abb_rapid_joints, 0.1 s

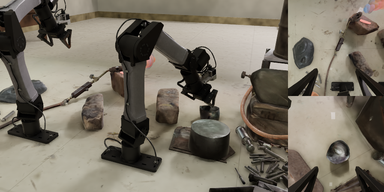R joints -24 89 57 -21 2 2, 362 -374 99, 52 -26 -81, -45 -89 0, 92. L joints 12 76 97 -83 6 12, 276 258 298, 47 0 -88, -1 -100 -1, 92. Camera -675 -532 549, 85 35 -39, 38 -93 0
T_ROB_R: MoveAbsJ [-24.0,89.0,56.6,-21.3,2.3,1.9], vmax, fine, tool0;
T_ROB_R: g_MoveTo 92.0;
T_ROB_L: MoveAbsJ [12.4,76.3,97.4,-83.1,6.2,12.0], vmax, fine, tool0;
T_ROB_L: g_MoveTo 92.0;

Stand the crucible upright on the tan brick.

T_ROB_R: MoveAbsJ [-24.6,89.3,56.1,-19.4,3.1,2.4], vmax, fine, tool0;
